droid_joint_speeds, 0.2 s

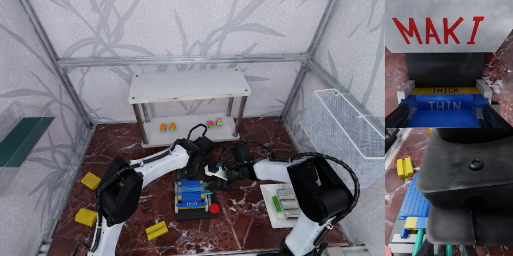R joints 19 99 48 -10 -53 -57, 280 -62 86, 0 85 -52, 100 1 1, 27. L joints -46 120 97 -57 -10 -47, 318 6 82, 23 0 -97, 1 -100 1, 85. Camera -116 22 828, 70 -4 -72, -6 -100 0

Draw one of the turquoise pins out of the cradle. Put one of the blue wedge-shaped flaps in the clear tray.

[0.00, 0.01, 0.02, -0.06, 0.01, -0.03, 0.70, 0.00, 0.00, 0.00, 0.00, 0.00, 0.00, 0.04]
